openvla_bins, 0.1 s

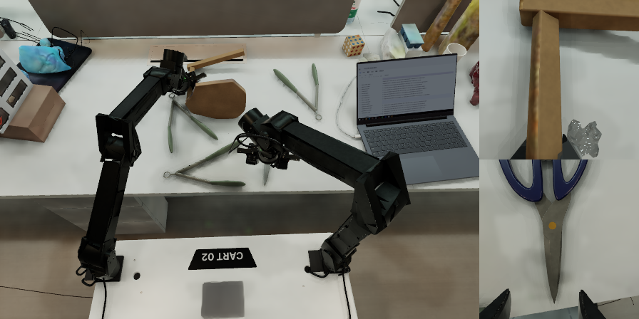R 80 7 867, 5 25 97, 99 15 -9, 48. L -175 -274 1086, 23 -15 96, 93 -26 -27, 19. Camera 847, 0 -48 -88

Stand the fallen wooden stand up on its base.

128 128 128 128 128 128 131 128 126 122 132 120 138 44
